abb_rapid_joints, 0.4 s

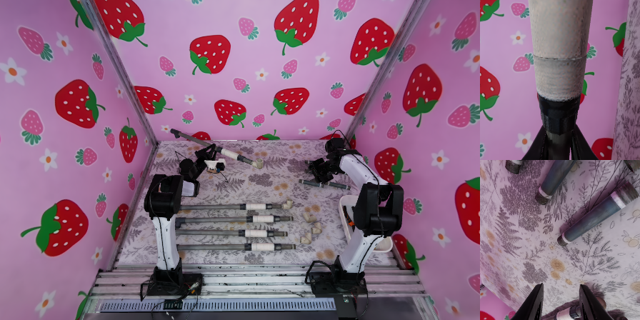R joints -3 106 84 -51 -18 61, 420 -275 109, 33 30 -90, -81 -40 -43, 38. L joints -5 124 61 74 28 77, 544 180 177, 83 -54 14, 3 -20 -98, 22. Camera -133 45 894, 64 1 -77, -1 -100 -2
T_ROB_R: MoveAbsJ [-2.8,105.6,84.1,-51.0,-18.3,61.0], vmax, fine, tool0;
T_ROB_R: g_MoveTo 38.3;
T_ROB_L: MoveAbsJ [-5.0,123.7,60.6,74.0,28.3,76.9], vmax, fine, tool0;
T_ROB_L: g_MoveTo 21.7;

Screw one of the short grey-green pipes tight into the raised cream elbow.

T_ROB_R: MoveAbsJ [-2.5,117.0,96.0,-59.8,-7.9,81.8], vmax, fine, tool0;
T_ROB_R: g_MoveTo 37.8;
T_ROB_L: g_MoveTo 0.0;
